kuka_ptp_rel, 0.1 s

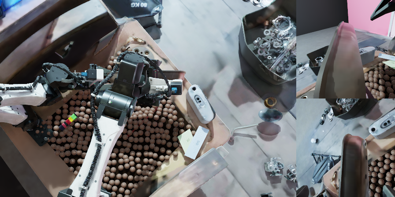R joints 27 93 94 -51 21 71, 408 -58 271, 69 -5 -72, -58 -63 -52, 88. L joints -12 78 16 59 29 6, 327 46 181, 75 -66 -4, -66 -75 -8, 34. Camera 214 -218 1123, 15 16 -98, 72 -69 0

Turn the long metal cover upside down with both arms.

R: PTP_REL {A1 0.00, A2 -0.13, A3 0.05, A4 -0.18, A5 0.05, A6 0.16}
R: GRIP(87.7)
L: PTP_REL {A1 0.13, A2 -0.10, A3 -0.07, A4 -0.02, A5 0.13, A6 0.00}
L: GRIP(15.1)
